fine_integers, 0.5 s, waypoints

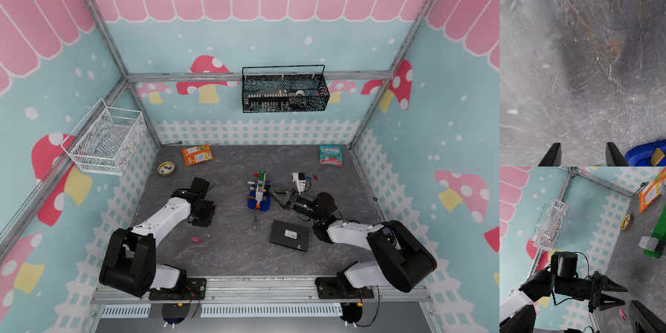R 283 -44 216, 44 89 8, 36 -10 -93, 78. L 254 207 58, 19 -22 -96, 96 -18 23, 36. Camera -125 46 876, 63 -1 -78, -1 -100 0
28306,-4405,21633,-15305,627,-6702,7799,25382,20684,5785,22097,18039,117,3648

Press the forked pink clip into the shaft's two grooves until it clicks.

28311,-4403,21645,-15323,615,-6701,7916,19810,24742,4596,23643,19580,-3,3692
